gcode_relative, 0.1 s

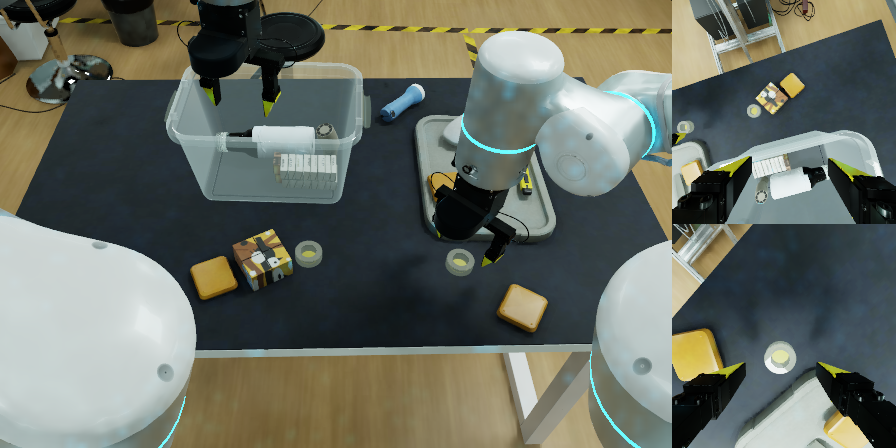R 631 -195 51, 0 0 -100, 71 70 0, 81. L 756 165 258, 1 2 -100, 32 95 2, 81. Camera 53 44 795, 65 -2 -76, -2 -100 1

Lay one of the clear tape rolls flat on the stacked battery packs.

T1 G91 G1 X0.0 Y0.0 Z0.0 A0.0 B0.0 C0.0 S82.2
T2 G91 G1 X-7.0 Y2.5 Z-16.8 A0.2 B0.1 C3.9 S82.2
